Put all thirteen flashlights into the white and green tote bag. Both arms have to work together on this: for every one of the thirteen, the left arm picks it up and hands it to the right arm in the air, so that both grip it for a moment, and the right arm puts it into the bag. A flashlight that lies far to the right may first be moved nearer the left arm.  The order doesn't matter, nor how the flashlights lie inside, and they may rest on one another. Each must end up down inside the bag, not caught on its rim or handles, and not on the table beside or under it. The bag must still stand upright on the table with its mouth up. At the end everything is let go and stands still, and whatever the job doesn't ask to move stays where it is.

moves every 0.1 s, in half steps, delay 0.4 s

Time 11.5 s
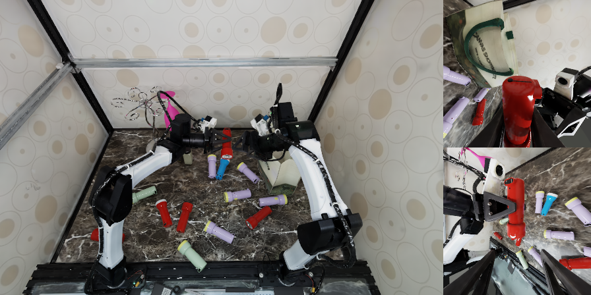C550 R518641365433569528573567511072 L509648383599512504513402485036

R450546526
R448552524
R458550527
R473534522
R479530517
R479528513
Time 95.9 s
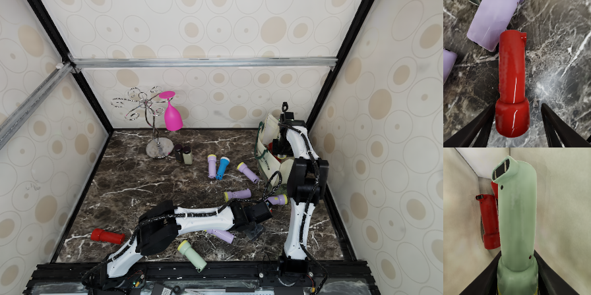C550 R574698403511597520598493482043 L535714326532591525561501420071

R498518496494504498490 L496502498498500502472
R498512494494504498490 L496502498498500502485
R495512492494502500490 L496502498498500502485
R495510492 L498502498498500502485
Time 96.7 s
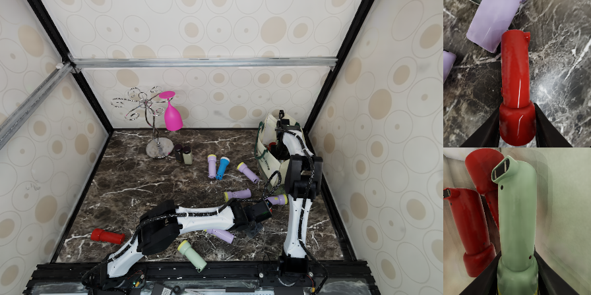C550 R575709404513598514597490480043 L535715327532591526561501421045

R497508492496500500511 L480384503501488480490
R498506494496500500508 L483368509504486472490
R498500496 L484368525503480462490
R498496498 L487382537503474454490
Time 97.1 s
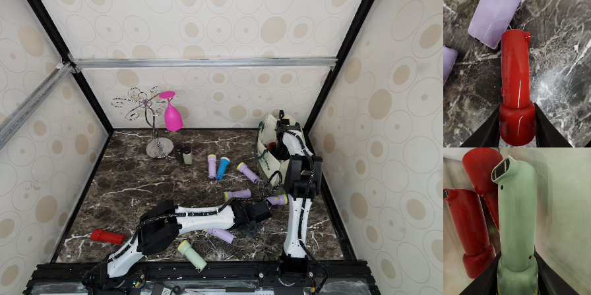C550 R575709404513598514597490479044 L533714327528593525561502421045

R496466496504498502500 L489400543500470448490
R493438492508496503500 L495404546500470444490
R491410491512492503500 L505402542502474442490
R489382489516490505500 L513396539504478442490
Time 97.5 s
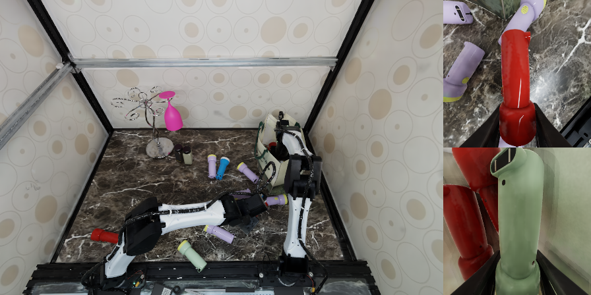C550 R575711403513598512597490478054 L529702328534590527567497426045

R489368491520490505500 L516398533504482444490
R487364489520488505500 L516398533502482444490
R485370485520488505500 L512400533502482446490
R485382481516488505500 L510400531502484448490
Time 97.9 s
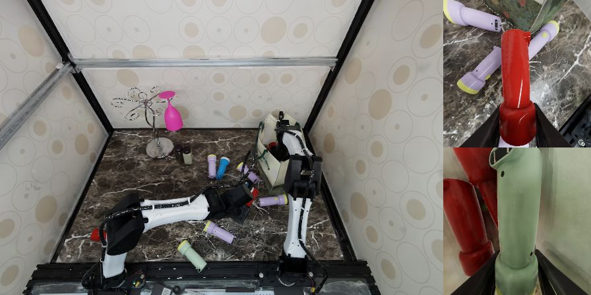C550 R575708401512599511597490479054 L523696335544584532577484438045

R482382475516488505500 L508398532502486446490
R478378473518488505500 L506394532502486444490
R478382471518488505500 L506396530502488446490
R474378470518488505500 L506392530502488446490
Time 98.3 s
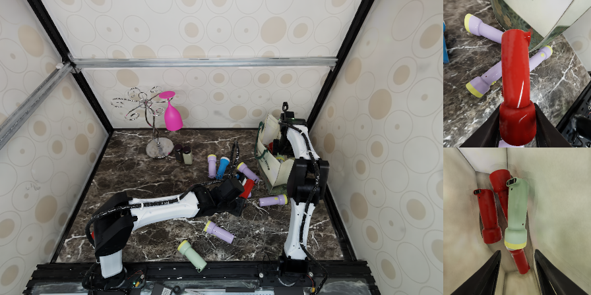C550 R574693400511598518598493482054 L522691340554576536579469447045

R474382468518488505500 L506392528502490446490
R474392466516488505500 L506394526502492448490
R478416469512490505500 L509404517505494456490
R480424473512490503500 L511406513507496459490
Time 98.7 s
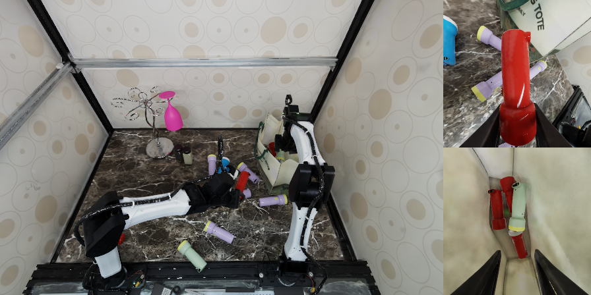C550 R572680396508597522599495485054 L519686346562568539578454457045

R482430475512490503500 L509410509507498461490
R482432477512490503500 L505412510507498463490
R485430479514492503500 L503412512508498465490
R485432481514492503500 L505414508510500467490
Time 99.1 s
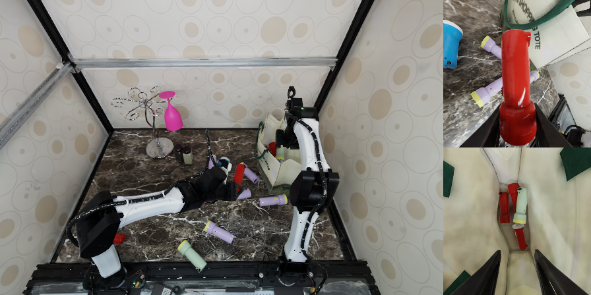C550 R570669393506596527599497487054 L518681350568560542573442464045

R487438481514492503500 L506416504510502469490
R487440483514494503500 L506420502510502471490
R487442483514494503500 L506420504510502471490
R487440485514494501500 L504420504510500473490
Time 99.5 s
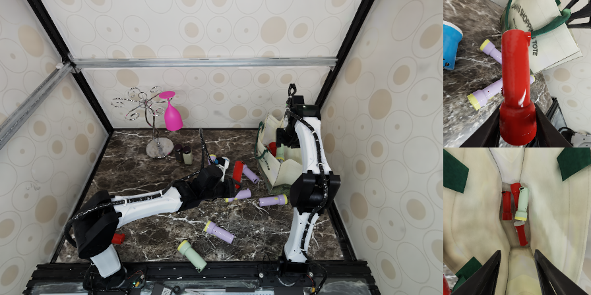C550 R569665391505596528599498489054 L518679352572555543569435468045

R487444487514494501500 L504420502510502473490
R487450489514494501500 L504422500512502475490
R491458489512494501500 L506424498512504477490
R493460490512494501500 L506428498513504481490
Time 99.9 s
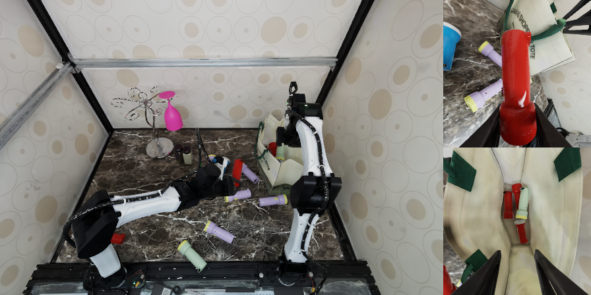C550 R568662390504596529599498490054 L518678353574552543566432470045

R493462490512494501500 L506428498513504481490
R493460492512496501500 L506428498513502481490
R493466492510496501500 L506434498513502483490
R496478496506498502500 L504454500509502487490
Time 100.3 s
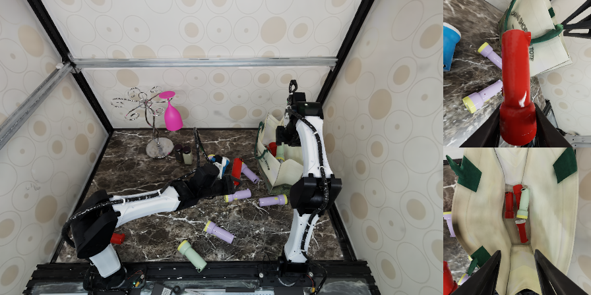C550 R567660389504595529600498491054 L517677354575551543565430471045

R496494500 L504482500506502494490
R498502504 L502506498
R498506502 L500514498
R500506502 L500514500
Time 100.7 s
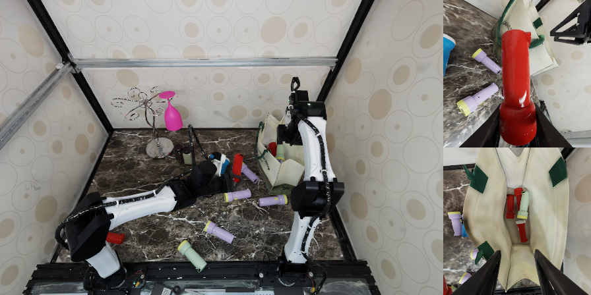C550 R567655388504594534600499492054 L518669353578543545559427467045

R500506502 L500510500
R500506502 L502508500
R500506502 L502508500
R500506504 L502508500
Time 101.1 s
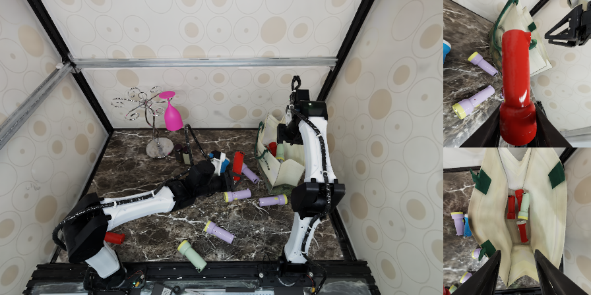C550 R566654388503594535600500493054 L518667353580540545557426465045

R500506504 L502506500
R500506504 L500506500
R500508502 L500506500
R500508502 L500506500
R500506502 L500506500
R500504502 L500506500
L500506500
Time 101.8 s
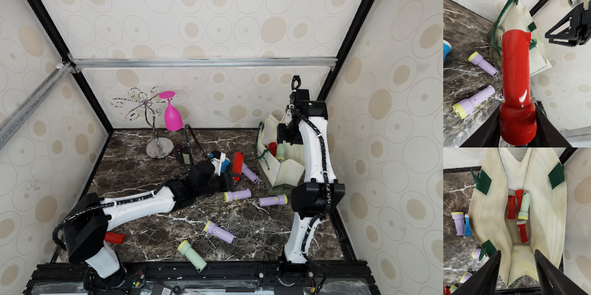C550 R566654388503594535600500493054 L518667353580540545557426465045

L500506500
L500506500
L500504500
hold
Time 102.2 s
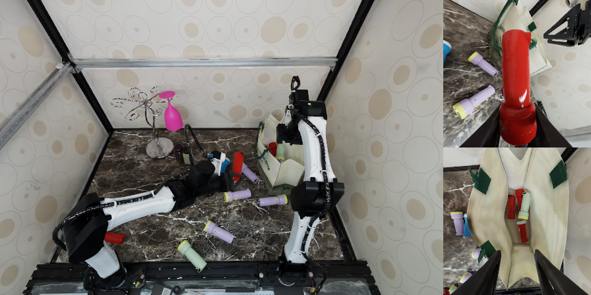C550 R566655388503594534600500493054 L518667353580540545557426465045

hold
hold
R474494498501496512509 L495492508495498492490
R448488496500494522509 L491484517493496484490
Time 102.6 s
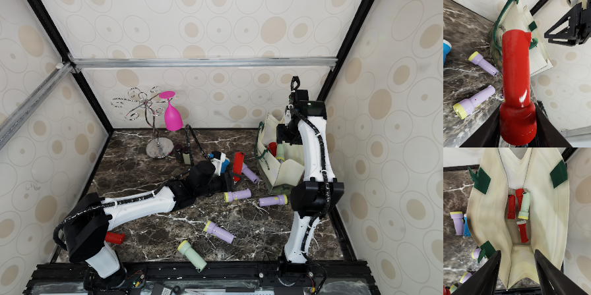C550 R566655388503594534600500493054 L518667353580541545558426465045

R421480493500490532505 L488474523490494477490
R409480490499490538500 L486464527490492471490
R405484487495490542500 L488454527492494465490
R405484487493490545500 L490446525491494463490
R403484489495490546500 L490440523491496461490
R401482489495490546500 L492436523491496459490
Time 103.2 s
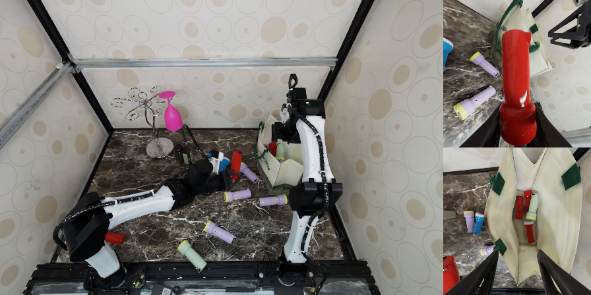C550 R559652388493593536600508497062 L516667356580539545555423469045

R401480489495492546500 L489436521491498459490
R399476491497492546500 L489438521491500459490
R401474493499492548500 L489438521491500459490
R401468493503490548500 L489440521491500461490
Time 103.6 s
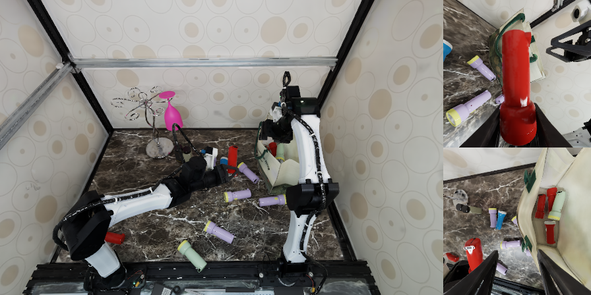C550 R545649387473590534596528502062 L514664360583530547546415475045

R401462495507492548500 L489444521489502461490
R401452495511492545500 L489450521489502463490
R430450497514494535500 L493462513492504470490
R440464504514496527500 L496472504495504480490
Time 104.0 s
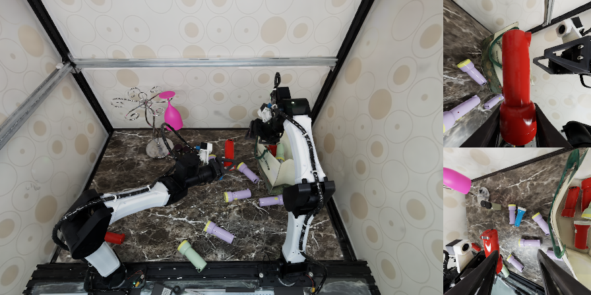C550 R530649385454585528588546504062 L512658364586519548531407480045

R451480509511498521500 L500480496497504486490
R453492511509500517500 L502484496499504490490
R463486509511500515500 L500486498499502492490
R470482508511500511500 L500488498500502494490
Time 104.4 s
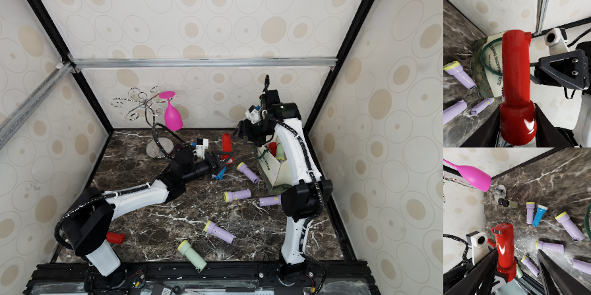C550 R517648385440576525579561507062 L510653368587509548518403485045

R478480508513500509500 L500490498
R480480507513500509500 L498494500
R482488505511500507500 L498496500
R484488503511500507500
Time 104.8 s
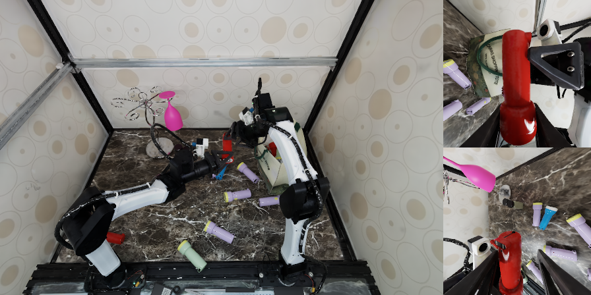C550 R510651386436573525576565507062 L511652368588506547515402486045

R486486503510500505500
R486484503510500505500
R486482505510500505500
R492484503510500503500
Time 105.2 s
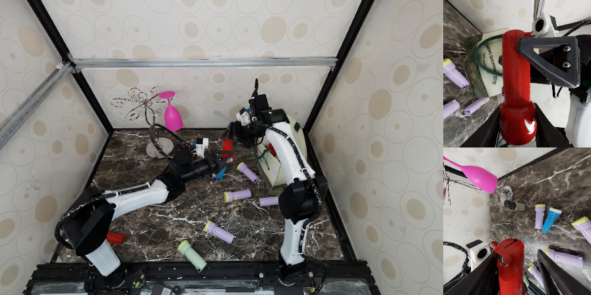C550 R508653388435571526575566507062 L510651368588505547513402486045

R498486502508500503500
R500486502508502503500
R502486500506502504500
R502484500506502504500
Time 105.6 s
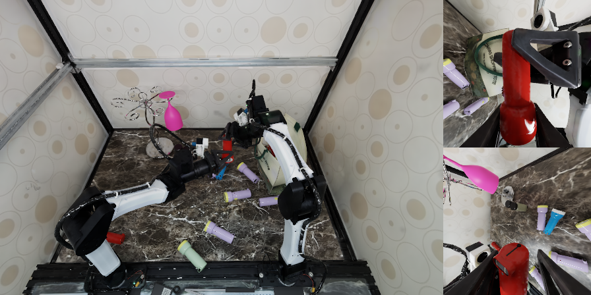C550 R505653388434570526574567508062 L510651368588505547513402486045

R502482500508500501500
R502480498508500501460
R502482498506500502460
R502488498504500502478
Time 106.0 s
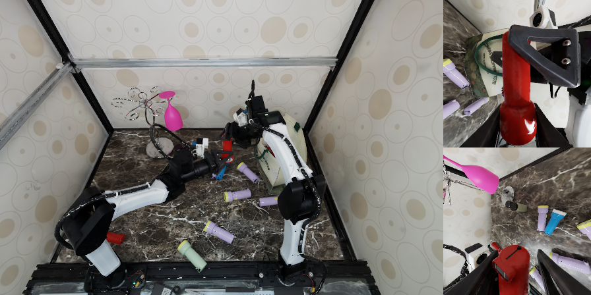C550 R505654389434570526574567508062 L510651368588505547513402486045

R502494500502500500484
R502496500502500500484
R500496500502500500484
R500496500
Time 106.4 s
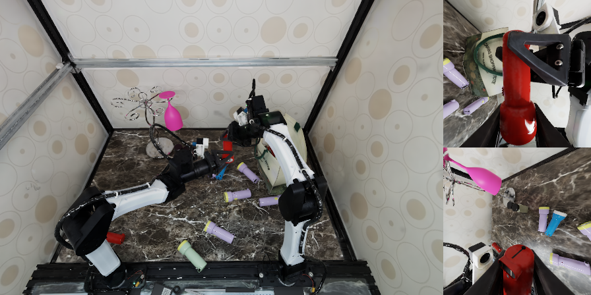C550 R505652388433569528573567510037 L511651367589505546513402485045

hold
R502496500
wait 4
L498502502500498500516
L498502502500498500516
L500502502500498500512
R498504502
R498508502
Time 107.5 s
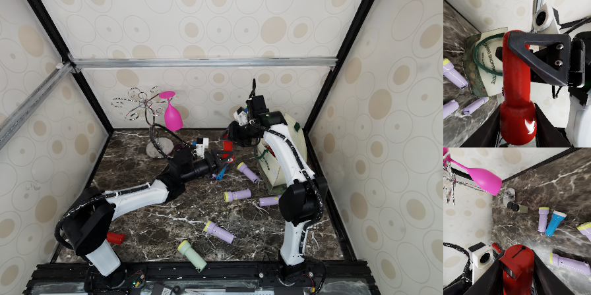C550 R505652388433569528574567510037 L511651367589504546513402485046

R498510504 L502502496
R513504507502502496490 L479502483500502502518
R525498510506504494490 L456502473500502502518
R537492511511506489490 L445506466507504512510
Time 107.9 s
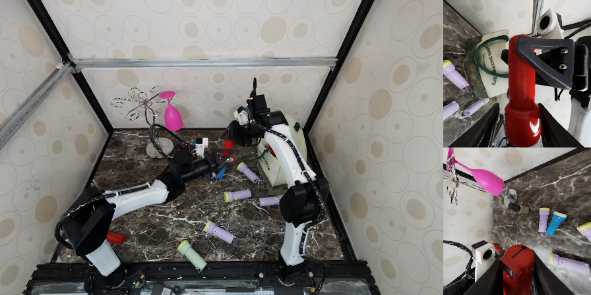C550 R505650388433568529573567511037 L510651368588504548513402485059

R547486513513508487490 L447502466514504523500
R553478512517510487490 L472514472520508535500
R553474510517510485490 L492534478521512545500
R553474508517510485490 L503554486522514553500
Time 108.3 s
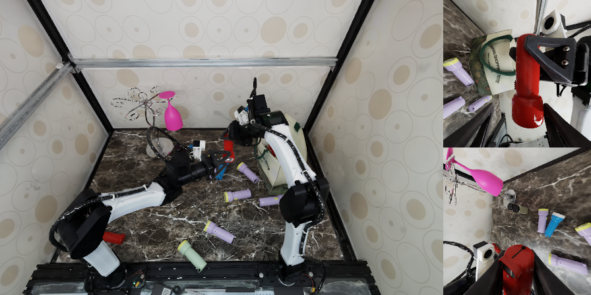C550 R506651389434569531574566512037 L506653366587507548515402487077

R553476510517508485490 L509556489520516555500
R555478510517508485490 L511542491524518552500
R555476510517510485490 L511538491526518552500
R555476510517510485490 L513546491524520554500
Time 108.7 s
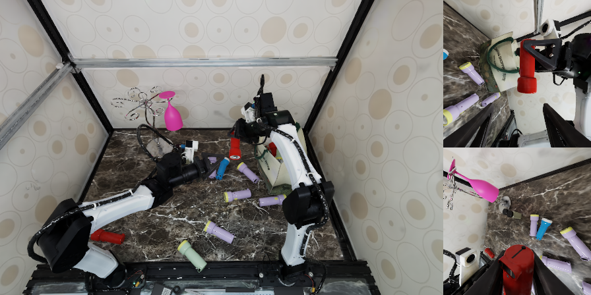C550 R513648391440570539579560513037 L500654362586515548528406479077

R553478510515508483490 L513554489522522555500
R555484512515508483490 L512558493520524555500
R555486514513508483490 L510562493520524555500
R557482512513510483490 L510562493518526555500
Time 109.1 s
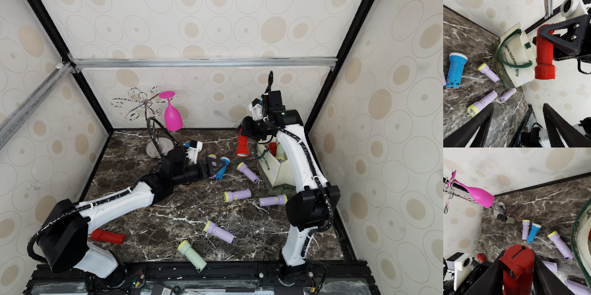C550 R521645393447570547584553515037 L501659361584531545547418468077

R557480512513508481490 L509560491518528555500
R557478510513508481490 L507558489518530553500
R557478510511508481490 L505558490516532553500
R559482508509508481490 L505558488516534553500
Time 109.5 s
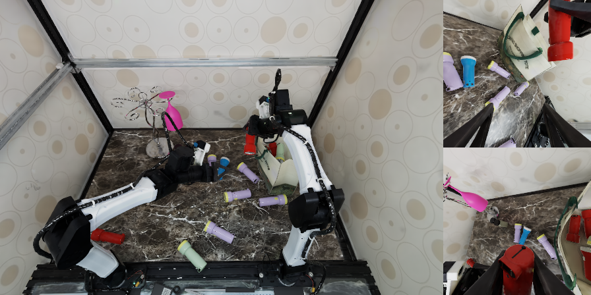C550 R529644395454571553588546514037 L502664360579546541561435455077

R559486508507508479490 L505558490514534551500
R559492508505508480490 L505558488512536551500
R557498510502508478490 L503558486509538549500
R557504510498508478490 L501558486509540549500
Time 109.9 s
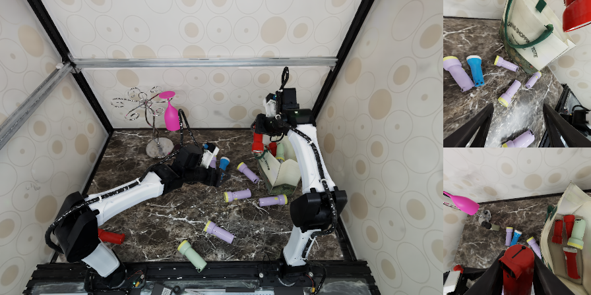C550 R537643397463572559592537513037 L503670359571560536568455442077

R557510512496508478490 L499558484507540550500
R559520516492508478490 L499560484505542548500
R559534518489508479490 L501558482503544548500
R559540518486508477490 L499560480501544546500
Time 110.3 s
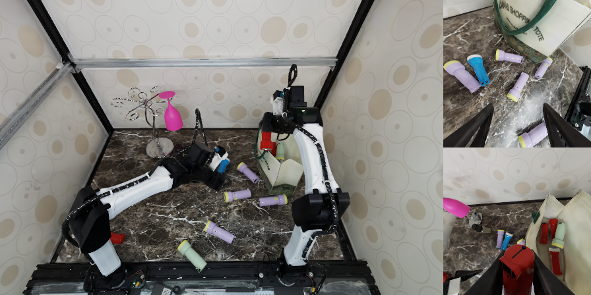C550 R545640398471572563595528511037 L504676359561573530566474429077

R557538516486508477490 L497558480501546546500
R541530511489506483490 L493548480498534534500
R539526511489506485490 L493544480496532532500
R539526509489506487490 L493542482496530530500
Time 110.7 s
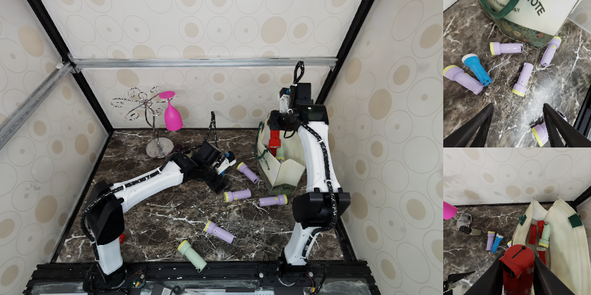C550 R553639400481574564598518508037 L505682358550583523555490417077

R539526511489506487490 L499538486496532528500
R531528508489506489490 L497536484496524522500
R527528508489504491490 L495536482493522521500
R525526508491504491490 L495532484493520519500
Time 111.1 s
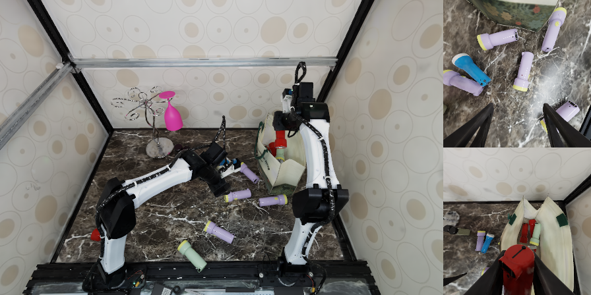C550 R559641401488577563599510506037 L504687357540590517542499409077

R527524510491504493490 L501532486493520519500
R529526510491506493490 L501534486493522521500
R529526510491506491490 L499536484493522521500
R525526508491504493490 L497532484493518519500
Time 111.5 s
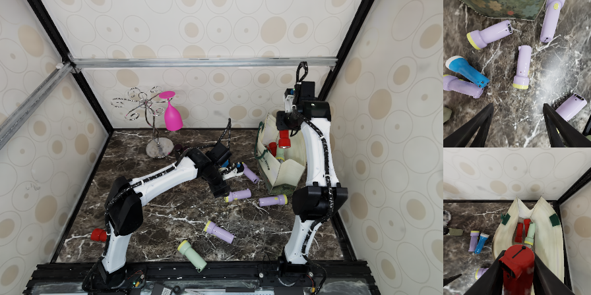C550 R562642401493578562600505505037 L504689357534593514533502405077

R519524509492504495490 L495528484493514515500
R515522507492504497490 L497524486493510511500
R511520507492504497490 L499520488493508509500
R509522507492504499490 L501520488493506509500
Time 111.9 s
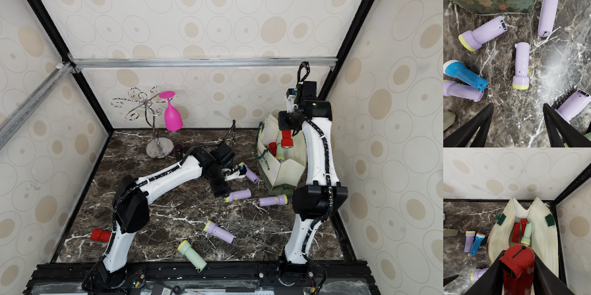C550 R565643402496579561600502504037 L505691356529595511525503403077

R509522507492504499490 L501520490494504506500
R508522503494502498490 L499520488494504506500
R506514502 L497514490494502504500
R504504500 L498508494
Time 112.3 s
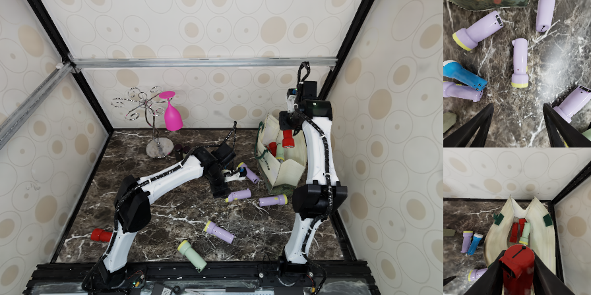C550 R566643402497579561600501503037 L504691356527596510522504402077

L500504498
hold
L504494502
L504494502
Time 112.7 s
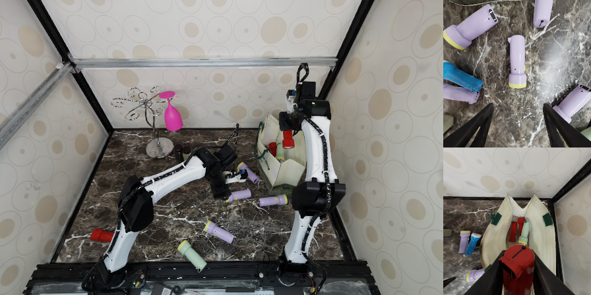C550 R567645403499581559600500502037 L504694355524597507520502402077

L502496500
hold
hold
hold
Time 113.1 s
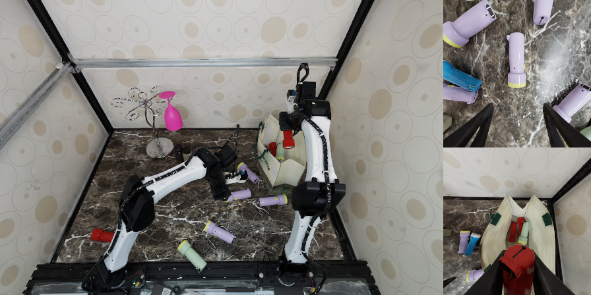C550 R567645403499581559600500502037 L504694355524597506520502402077

hold
R496522498496498502490 L506522504
R494546498490494505490 L514544505
R490564497487492509490 L521568507
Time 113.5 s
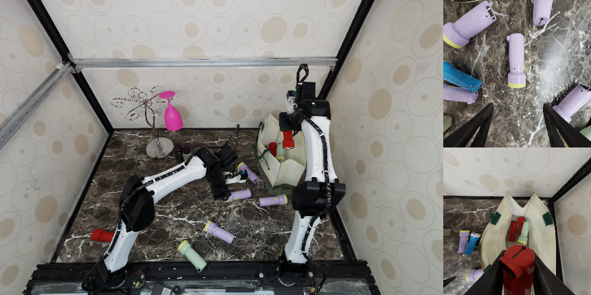C550 R567646403499581558600500502037 L504694355524597506520501402077

R488558499491490509490 L523590506
R486558501493488511490 L524596504
R482558501495486512490 L526590506502496500500
R480554501495486514490 L524572506
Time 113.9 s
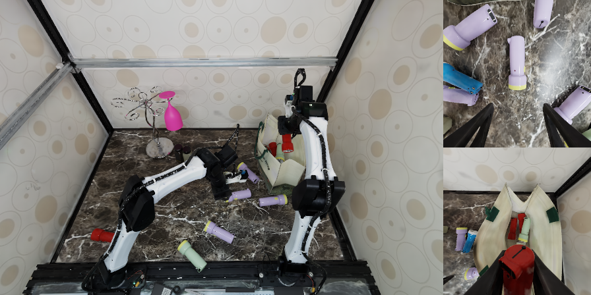C550 R567653402498585553600500503037 L506696355525597507520502402077

R480554499495486514490 L521558509
R480554499495486514490 L513538509
R480562497493486515490 L507526508
R480568495491486515490 L500518502
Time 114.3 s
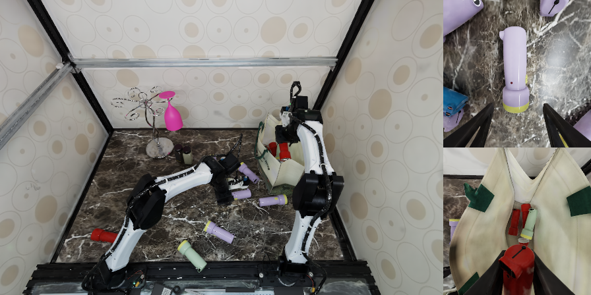C550 R566667401493590544600505507037 L508709355524597505519500402077

R480574495491486517490 L498518500
R477580494489484517490 L496518498500498504494
R477586492487484517490 L494518498500498504494
R477584490487484517490 L494518498500498504491
